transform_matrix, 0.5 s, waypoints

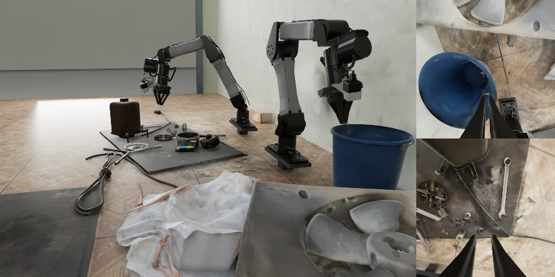R 399 -412 144, 16 5 -99, 32 -95 0, 28. L -38 495 225, -6 29 -95, 96 -25 -14, 7. Camera 506 1255 410, -20 -94 -27, -98 21 0
right matrix: 0.935 0.317 0.158 0.399 0.313 -0.948 0.051 -0.412 0.166 0.002 -0.986 0.144; gripper: 0.028
left matrix: 0.276 0.959 -0.063 -0.038 0.924 -0.247 0.292 0.495 0.264 -0.139 -0.954 0.225; gripper: 0.007

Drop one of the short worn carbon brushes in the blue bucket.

right matrix: 0.938 0.308 0.161 0.399 0.303 -0.952 0.053 -0.412 0.169 -0.001 -0.986 0.144; gripper: 0.029
left matrix: 0.266 0.958 -0.106 -0.076 0.919 -0.218 0.329 0.499 0.292 -0.185 -0.938 0.237; gripper: 0.003
